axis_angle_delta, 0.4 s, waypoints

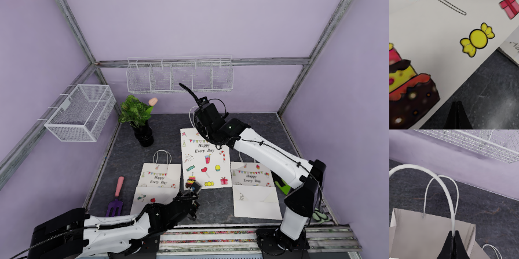R 424 -14 283, 83 3 -55, 19 -95 24, 2. L 164 48 70, 62 -55 -57, -67 -74 -1, 0. Camera -50 57 793, 64 -1 -77, -2 -100 0

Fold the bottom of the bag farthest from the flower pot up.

right position: 2.0 0.0 -2.0; rotation: 0.53 -0.83 0.17 0.3; gripper: 0.0
left position: 0.5 0.0 3.5; rotation: 0.14 0.75 0.64 0.7
